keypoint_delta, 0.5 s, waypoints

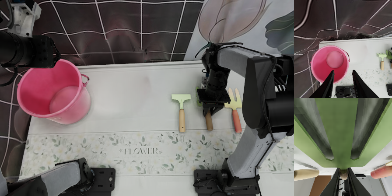R 201 681 231, -3 90 -44, 100 2 -3, 21. L -260 392 288, 4 87 50, 100 -2 -4, 44. Camera 700, -3 92 40, 100 4 0

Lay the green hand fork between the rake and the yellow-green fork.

R501501498524499495483497496 L500500500504499500495500501
